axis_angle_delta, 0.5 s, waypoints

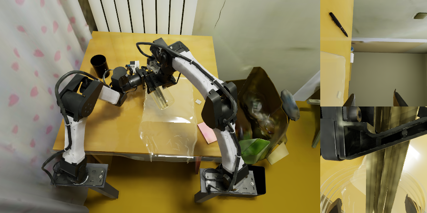R 361 9 142, 2 31 -95, 54 -80 -25, 76. L 468 19 131, 54 -84 -2, 3 0 100, 42. Camera -147 -31 841, 51 2 -86, 5 -100 0

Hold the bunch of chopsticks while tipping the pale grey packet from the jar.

right position: 0.0 0.0 0.0; rotation: -0.13 0.99 0.11 0.1; gripper: 5.8
left position: -1.7 2.3 -0.1; rotation: 0.05 0.17 -0.98 0.1; gripper: 4.4
